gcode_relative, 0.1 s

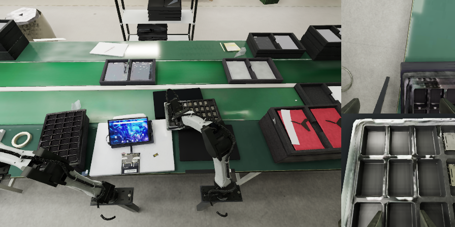R 449 -67 62, 57 2 -82, 7 -100 2, 40. L 95 689 210, -4 29 -96, 99 12 -1, 88. Camera -146 -5 990, 55 -2 -83, -3 -100 1

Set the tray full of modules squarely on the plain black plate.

T1 G91 G1 X-12.7 Y-5.6 Z-0.4 A-0.1 B-0.1 C-0.3 S24.9
T2 G91 G1 X0.0 Y0.0 Z0.0 A0.0 B0.0 C0.0 S88.4
